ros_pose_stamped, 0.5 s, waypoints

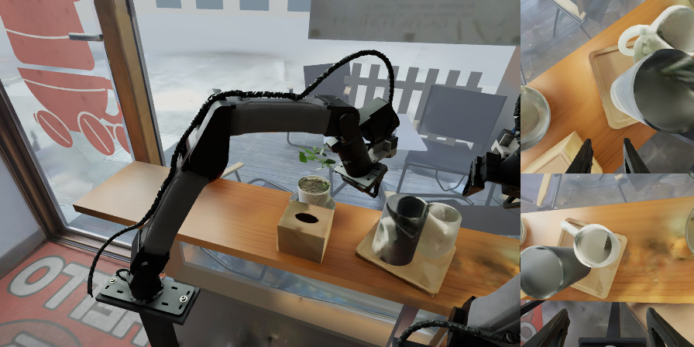R 247 -350 237, 39 8 -92, -10 -99 -13, 72. L 294 -136 179, 32 -40 -86, -67 -74 9, 30. Camera -329 -40 597, 81 23 -54, 27 -96 0
right_pose: {position: {x: 0.2466, y: -0.3501, z: 0.2373}, orientation: {x: -0.977, y: 0.060, z: -0.197, w: 0.054}}
right_gripper: {position: 0.0719}
left_pose: {position: {x: 0.2942, y: -0.1357, z: 0.1791}, orientation: {x: 0.904, y: -0.335, z: 0.229, w: 0.135}}
left_gripper: {position: 0.0295}

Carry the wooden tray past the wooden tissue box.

right_pose: {position: {x: 0.2343, y: -0.3431, z: 0.1573}, orientation: {x: -0.963, y: 0.143, z: -0.190, w: 0.129}}
right_gripper: {position: 0.0546}
left_pose: {position: {x: 0.3328, y: -0.1250, z: 0.1291}, orientation: {x: 0.928, y: -0.258, z: 0.147, w: 0.225}}
left_gripper: {position: 0.0308}
